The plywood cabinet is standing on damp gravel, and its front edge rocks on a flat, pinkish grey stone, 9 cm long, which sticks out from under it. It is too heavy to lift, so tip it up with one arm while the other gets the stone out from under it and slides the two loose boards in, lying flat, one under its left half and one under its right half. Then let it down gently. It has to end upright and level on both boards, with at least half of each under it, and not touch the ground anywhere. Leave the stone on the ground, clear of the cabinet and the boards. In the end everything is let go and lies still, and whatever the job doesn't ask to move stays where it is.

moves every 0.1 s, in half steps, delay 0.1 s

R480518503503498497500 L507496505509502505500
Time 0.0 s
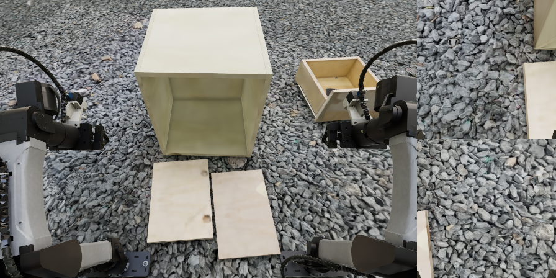C555 R593636343500590544600501499093 L413635344501588548600499502093

R459538506507494494500 L515494512516504508500
R441550510511492493500 L522490517526508512493
R439542516520494492500 L525480518534506512493
R444536524526498493500 L521474523538506514500
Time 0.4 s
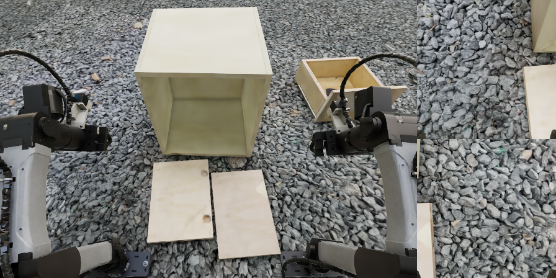C555 R583646342498591542600499507093 L417635345499584554600503497087

R465520525524502494500 L513476522530502511500
R466518530525504494500 L512476526531500509495
R459522532527504495500 L513478528533500510495
R443536526527500495500 L520478527534502511500
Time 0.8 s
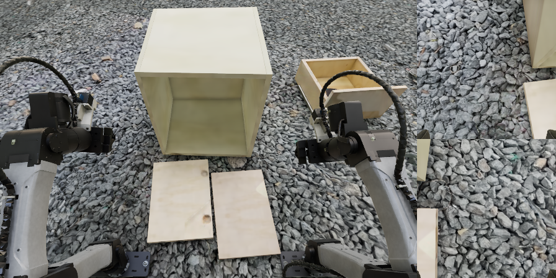C555 R575654343499587548599495511093 L420634347497576565599509494082

R459522525524502498500 L513474522531502507500
R461518530525504501500 L513468524534500506500
R456520533529502502500 L514470526536500507500
R441534527529500502500 L522472527540502508500
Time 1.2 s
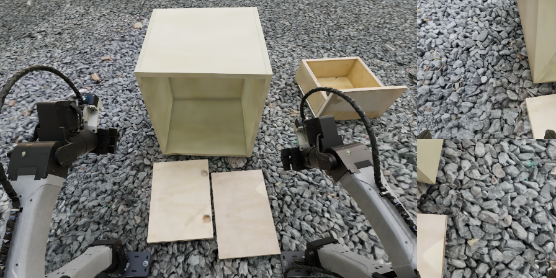C555 R567662344498584554599493514093 L423632350496567574599514493082

R457518525525502503500 L515472523532502505500
R457512531528504504500 L509468522531500503493
R453514536530504507500 L507466522529498502493
R440532531530500507500 L513472517527500501500
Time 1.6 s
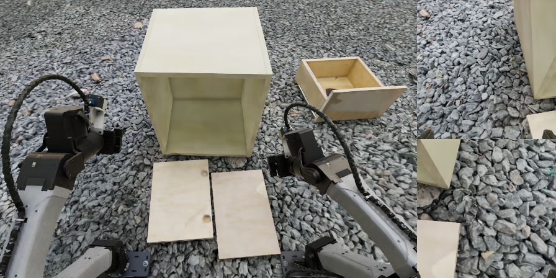C555 R558670345496580559598492518093 L425631352495557582598518493076

R455518528525502507500 L510476512521500501500
R452516531526502510500 L508474512521500501500
R446518536527502512500 L508476514523500500500
R433534531527498512500 L512478513525500501500
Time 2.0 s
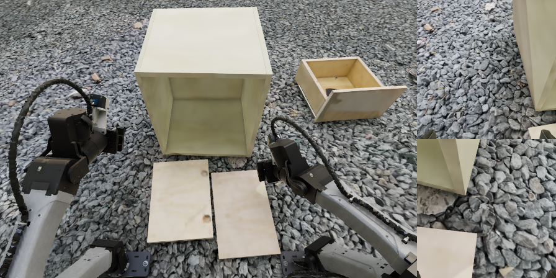C555 R549679346491575565597493521093 L427630354496550587598520494076

R447524529524500511500 L509478510521500501500
R446518531527500514500 L514470514527500501493
R440514535530500517500 L517466517534500500493
R431526532529498519500 L523468519540502500500
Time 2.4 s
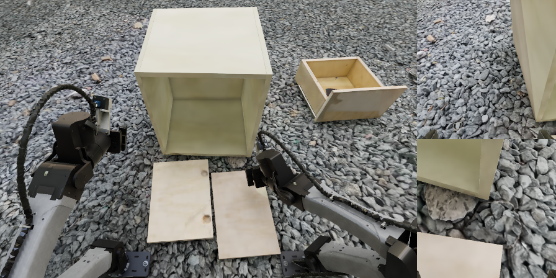C555 R542686348487571569597494524093 L429630355496543590598521494069

R445516529524500517500 L517468517534502500500
R444510531525502520500 L521456525543502499495
R439506533528502523500 L528448529554502499495
R452502527523502519500 L538448531562504495493
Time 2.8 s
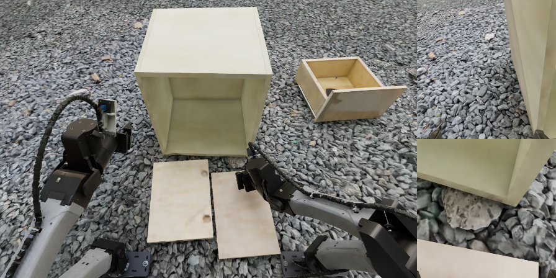C555 R534694349481566573596497527093 L433629358498529596597522495065

R471492521518502515500 L539440532567504493500
R485470522517506513500 L538424531573502488500
R491470518514506509500 L538418531576502485500
R495478513511504506500 L536420528573502482500
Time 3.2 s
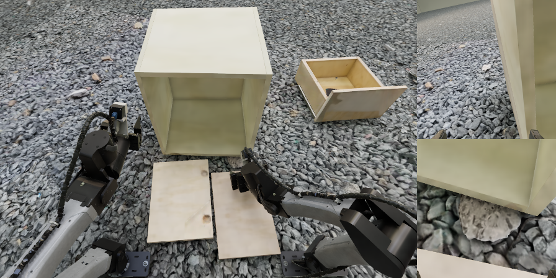C555 R531695351479562575596499528093 L440629364502505600598520497060

R496482511509504505500 L532420523572502479500
R497486508507504505500 L521422508557500483500
R498490506 L517426500554500481500
R499496502 L513430494549500482500
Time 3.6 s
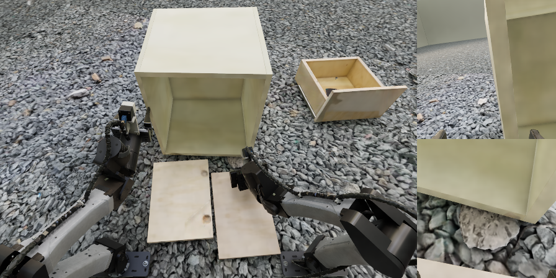C555 R530693352479559578597501526093 L445624368503481598599514500060

L515448499542502484500
L513462499535502487500
L509466493528502489500
L509468493526502488500
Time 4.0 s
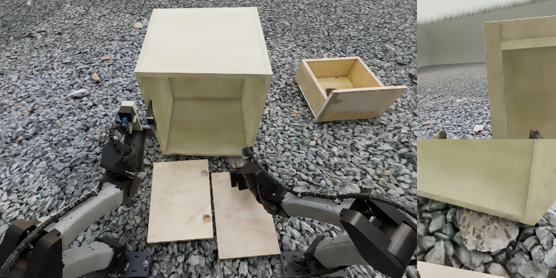C555 R530693352479559578597501525093 L448620370502466594600507501060

L511474493523502489500
L515480499523504489500
L513482499519504490500
L508480495515502493500
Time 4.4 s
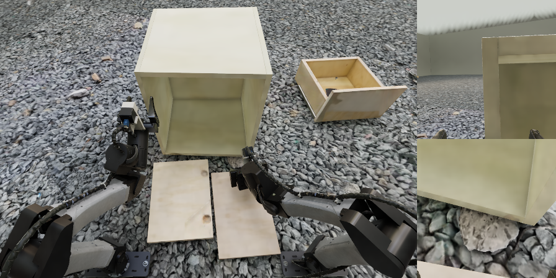C555 R530693352479559578597501526093 L449619371500458591600503501060

L503476491513502494500
L503480492510502495500
L503488497505502498500
L505492498
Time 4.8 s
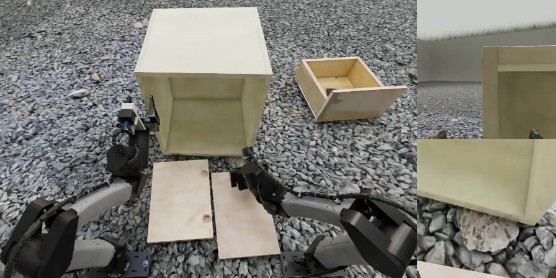C555 R530693352479559578597501526093 L449617370500454589600501501060

L504494500
L504494500
L502494501
L502494501
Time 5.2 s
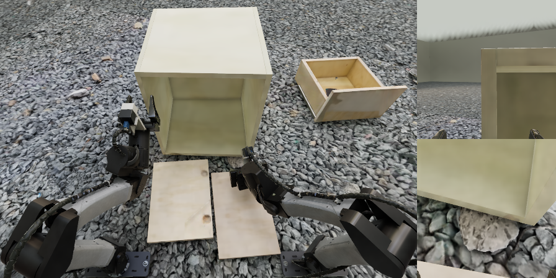C555 R530693352479559578597501526093 L449617370500454589600501501060

L502496501
hold
hold
hold
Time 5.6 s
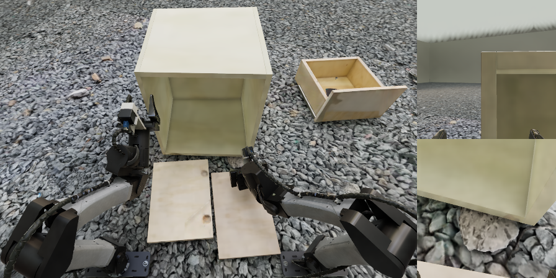C555 R530693352479559578597501526093 L449616370500454589600501501060

L502492518
L502486535
L502482548500500500491
L500488553497500501491
L494498551497500503484
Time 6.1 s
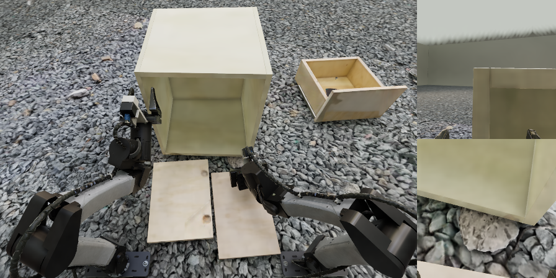C555 R530693352479559578597501526093 L451611375500451587600499500052

L493502547495500502488
L496506541494500504481
L497506537494500504487
L496510528494500504465
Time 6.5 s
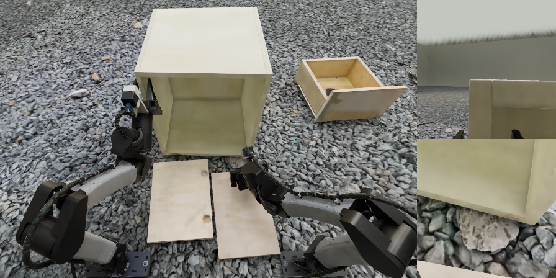C555 R530693352479559578597501526093 L451610381500451587600499500029

L495514519494500504471
L504516512494504504488
L502516511494502504488
L505516510494504504488
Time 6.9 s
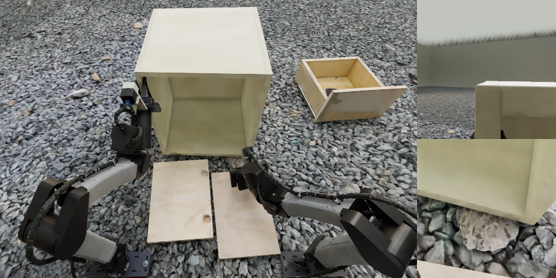C555 R530693352479559578597501526093 L450610382498451587600499501013

L505512515492504504490
L504510518492504504490
L504506523490504503490
L505502527489504502490
L504494536486504503490
L504486540487504501490
L504482546484504503490
L504484548484504503490
L505486549482504502490
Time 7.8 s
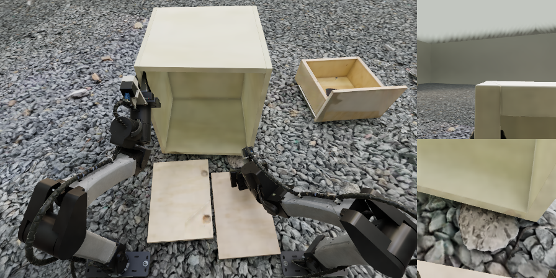C555 R530693352479559578597501526093 L450607386498454589600499502013

L505484549484504503490
L505486549484504503490
L505486549484504503490
L505486549484504503490
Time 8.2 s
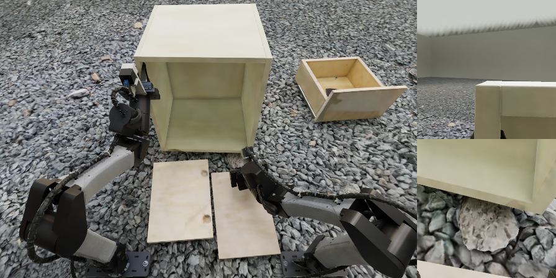C555 R530693352479559578597501526093 L450603391498459591600499502013

L506488547484504503490
L504488546484504503490
L505490544484504503490
L505490544484504503490
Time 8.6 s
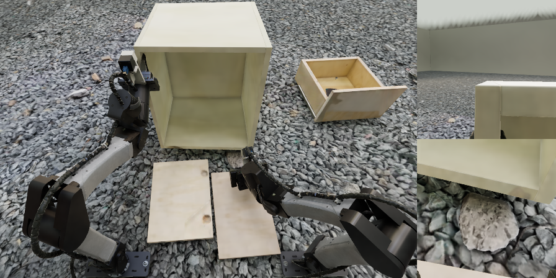C555 R530693352479559578597501526093 L450600396498463593600499502013

L505490544484504503490
L505490544486504503490
L506492543487504501490
L504492542487504501490
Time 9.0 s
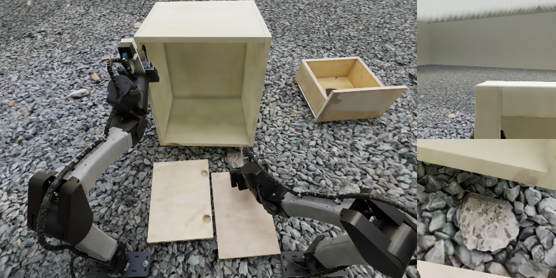C555 R530693352479559578597501526093 L450597402498468595600499502013

L504492542487504501490
L504492542487504501490
L504492542487504501490
L502494541487504501490
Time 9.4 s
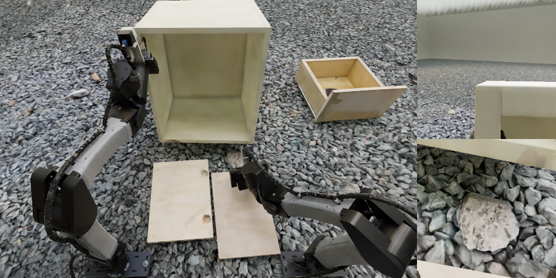C555 R530693352479559578597501526093 L449594407498472596600499502013

L502494541487504501490
L503494539487504501490
L503494539487504501490
L501494539489504502490
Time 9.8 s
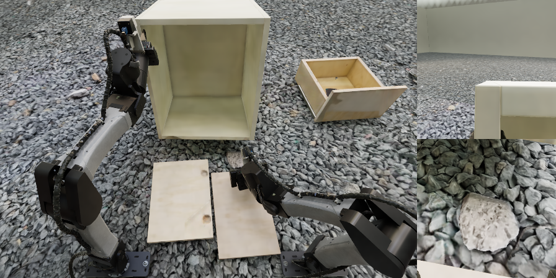C555 R530693352479559578597501526093 L449592413498477597600499502013

L499496538489504502490
L500500528490504503490
L502500524491504501490
L502502522493504502490
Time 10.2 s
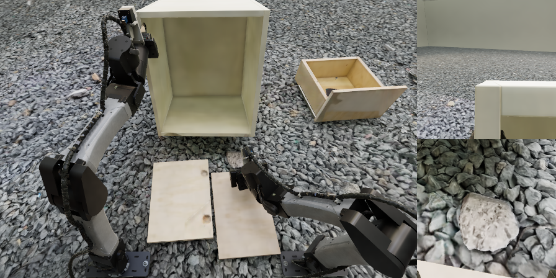C555 R530693352479559578597501526093 L449590417499482598600499501013

L499500525493502502490
L501502522493502502490
L499502521493502502490
L499502521495502502490
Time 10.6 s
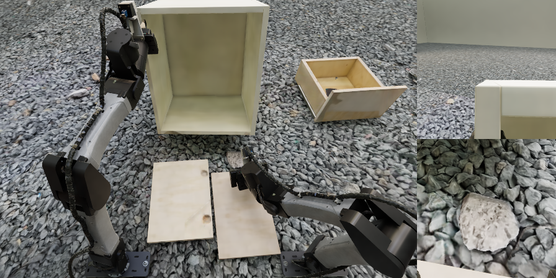C555 R530693352479559578597501526093 L449589420499484599600499501013

L499502521495502502490
L501504515
L500506511
L499506508
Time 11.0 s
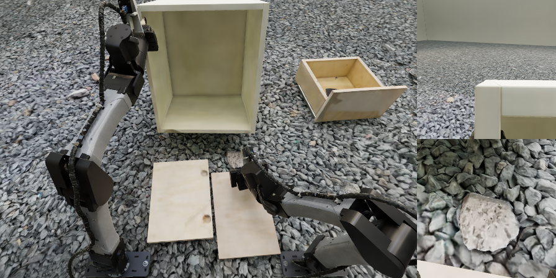C555 R530693352479559578597501526093 L449588422499485599600499501013

L499506508
L499506508
L500506506
L502506507
L502506505
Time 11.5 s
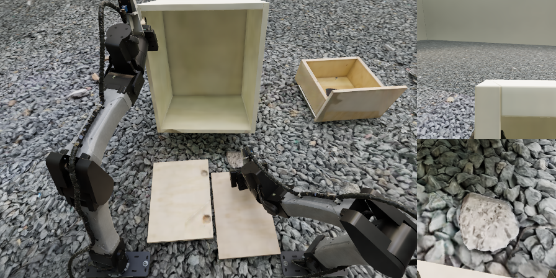C555 R530693352479559578597501526093 L449588422499486599600499501013

L504506506
L505506504
L505506504
L505506504
L506506502
R488496527505494504500 L506506502
R477494556510488508500 L506506502
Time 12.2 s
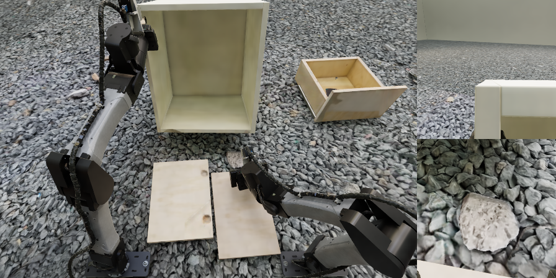C555 R530693352478559578596501526093 L449588422499486599600499501013

R471492568511486510500 L505506504
R479508573510490508500 L506506502
R483518568509492505500 L506506502
R489518553506494502500 L506506502
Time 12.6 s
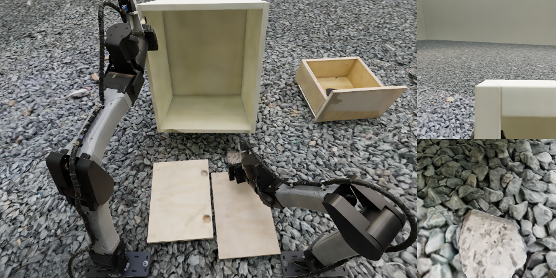C555 R528696362474557578595503530093 L449588422499486599600499501013

R492520544506496502500 L505506504
R492516540507496505500 L503506503
R492512533505498504500 L503506503
R497520526 L506506502
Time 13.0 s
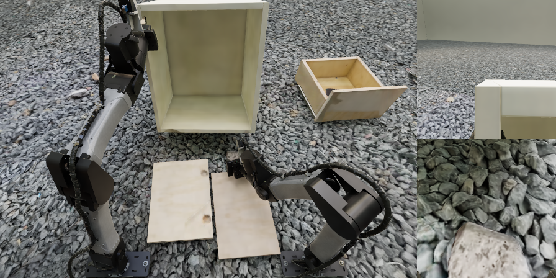C555 R527701367473558577595503531093 L449588422499486599600499501013

R497518520502500501500 L506506502
R499522519 L506506502
R503518516501500498500 L505506504
R503514510 L506506502
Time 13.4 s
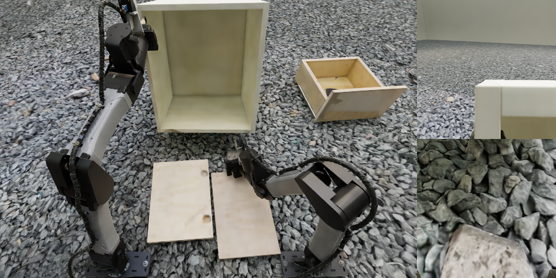C555 R526705369473558577595503531093 L449588422499486599600499501013

R503510503 L506506502
R503516497499500497500 L505506504
R503520492 L503506503
R504524489498500495500 L503506503
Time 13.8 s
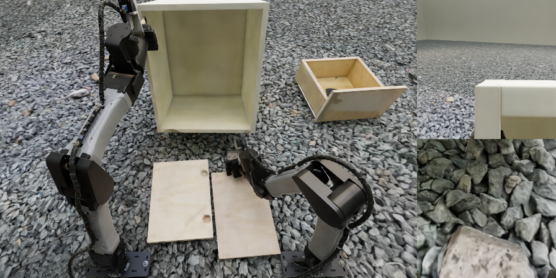C555 R526705369473558577595503531093 L449588422499486599600499501013

R506524489 L505506504
R508524490 L506506502
R510524489498500495500 L506506502
R510524489498500495500 L505506504
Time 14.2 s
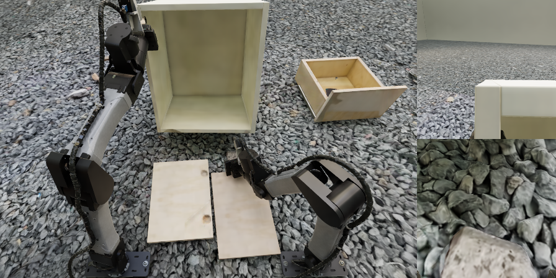C555 R526705369472557577595503532093 L449588422499486599600499501013

R510524489498500495500 L505506504
R510524489496500494500 L506506502
R510524491496500494500 L506506502
R510524489494500493500 L504506501
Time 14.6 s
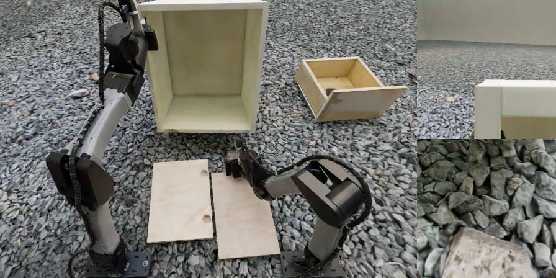C555 R525704369472556578595503532093 L449588422499486599600499501013

R510524489495500492500 L503506503
R510522489493500491500 L505506504
R510522489493500491500 L506506502
R510522489493500491500 L506506502
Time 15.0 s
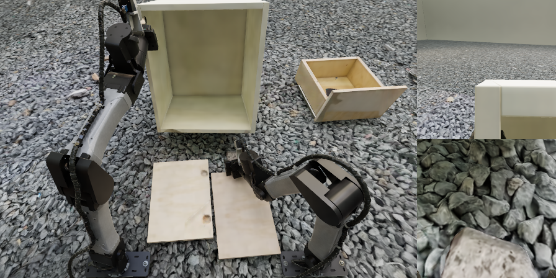C555 R525705369472555578595503532093 L449588422499486599600499501013

R510522491493500491500 L505506504
R510520491493500491500 L503506503
R510520491494500493500 L504506501
R509518493494500493500 L506506502
R507518492494500493500 L506506502
R507518492494500493500 L506506502
R507518492494500493500 L505506504
R509518493494500493500 L506506502
R507518492494500493500 L503506503
R509518493494500493500 L503506503
R509518493494500493500 L506506502
R507518492494500493500 L506506502
R509518493494500493500 L506506502
R509518493494500493495 L504506501
R509518493494500493495 L506506502
R509518493494502493492 L506506502
R511518493494502493492 L506506502
R511518493494502493492 L503506503
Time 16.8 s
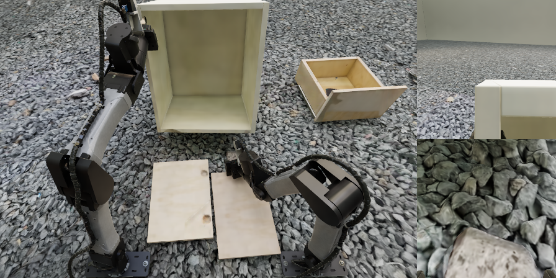C555 R524705369471555578594503533083 L449588422499486599600499501013

R514518492494502493492 L503506503
R514518492494502493492 L503506503
R515518493494502493492 L506506502
R515520493493502495492 L506506502
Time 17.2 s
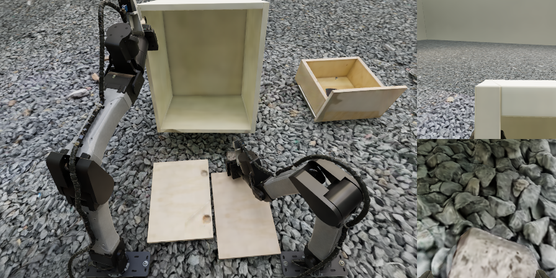C555 R524704369471555578594502533072 L449588422499486599600499501013

R515520493493504495492 L506506502
R514520492493504495492 L506506502
R514520492493504495492 L506506502
R514520492492502497492 L506506502
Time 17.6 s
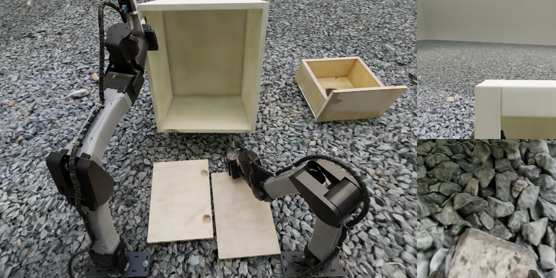C555 R524704369472555579594501533061 L449588422499486599600499501013

R512520492492502497495 L503506503
R510520491492502497500 L503506503
R510520491491502497500 L503506503
R510520491490502498500 L506506502
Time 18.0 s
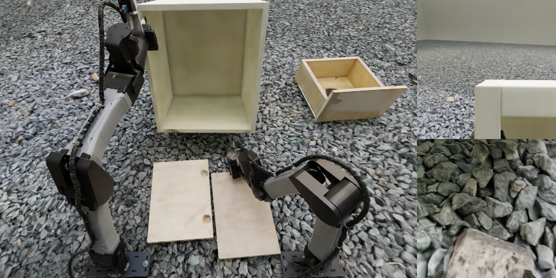C555 R525704369472554579594501533057 L449588422499486599600499501013

R510520491490502498500 L506506502
R510494489492502499500 L506506502
R510470484492502499500 L506506502
R509446480492502499500 L506506502
R503424480 L506506502
R509410476502500505500 L503506503
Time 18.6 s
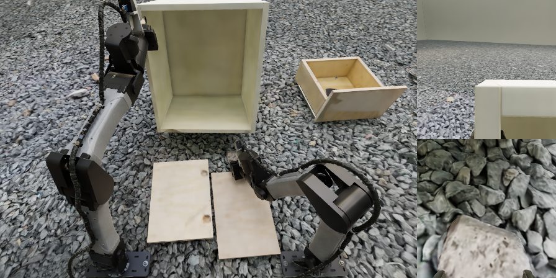C555 R529704365477563574595497531056 L449588422499486599600499501013

R515394478510502512500 L504506501
R531396490516506519500 L506506502
R545404510521508523500 L506506502
R551410529524510526500 L506506502
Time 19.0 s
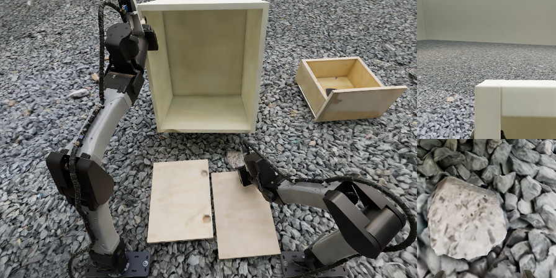C555 R538701357484570570595493530056 L449588422499486599600499501013

R551414536526508527500 L503506503
R544414536530506528500 L504506501
R542412537533504527500 L503506503
R543414539533504525500 L506506502
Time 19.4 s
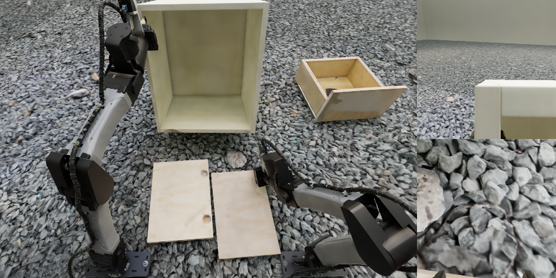C555 R553701355489571570597493522056 L449588422499486599600499501013

R548414543534504523500 L506506502
R547414545534502523500 L506506502
R548416548537502522500 L504506501
R545412553541500522500 L505506504
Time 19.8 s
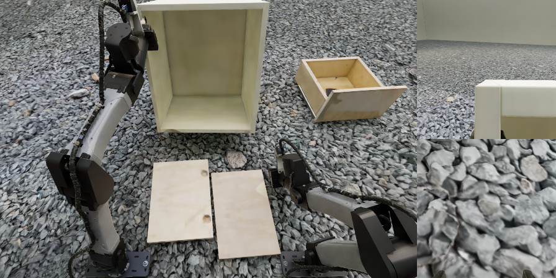C555 R568703354494573568599494514056 L449588422499486599600499501013

R543408556544498518500 L506506502
R541414562545498517500 L506506502
R535418568549496516500 L503506503
R516414572550494514500 L503506503
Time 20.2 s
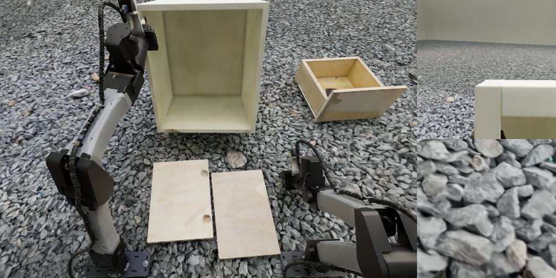C555 R580706352496575566600497509056 L449588422499486599600499501013

R499428572549492512500 L504506501
R489436571548492509500 L506506502
R489446564544492508500 L506506502
R491456554538494508500 L506506502
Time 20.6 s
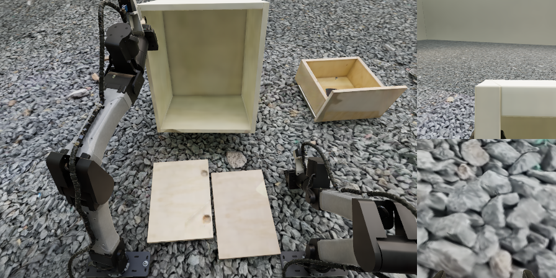C555 R581707355493569572599499511056 L449588422499486599600499501013

R490462543531496507500 L506506502
R491468535527498508500 L504506501
R493474531523498506500 L503506503
R492478527519498507500 L503506503
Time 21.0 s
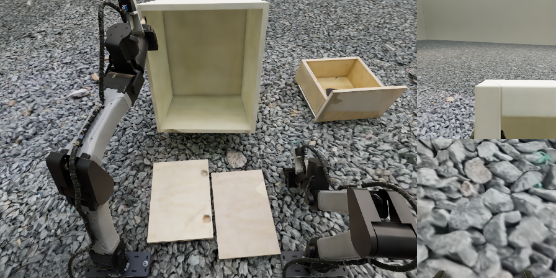C555 R580707358491563577599499512056 L449588422499486599600499501013

R494484523517500506500 L506506502
R494488517513500505500 L506506502
R494488515511500506500 L506506502
R496488511507500505500 L503506503
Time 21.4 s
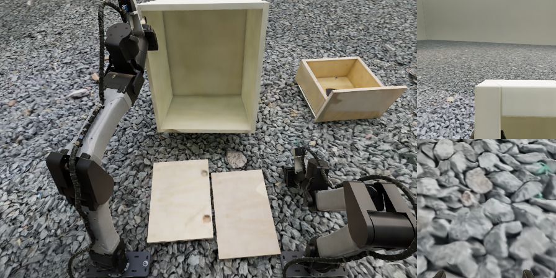C555 R580707360491560580599499513056 L449588422499486599600499501013

R497490509505500504500 L506506502
R495490507504500506500 L506506502
R495490507505500504500 L506506502
R495490507504500506500 L503506503
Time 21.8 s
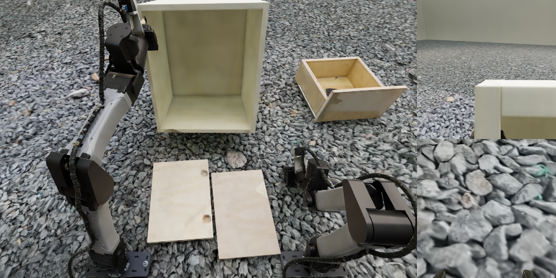C555 R580707360491559580599499513056 L449588422499486599600499501013

R495490507504500506500 L503506503
R495490507504500506500 L503506503
R495490507504500506500 L506506502
R495490507504500506500 L506506502
R495490507504500506500 L506506502
R495490507504500506500 L503506503
R495490507504500506500 L506506502
R496460505504500506518 L504506506
R497430503504500506518 L505504508497502501490
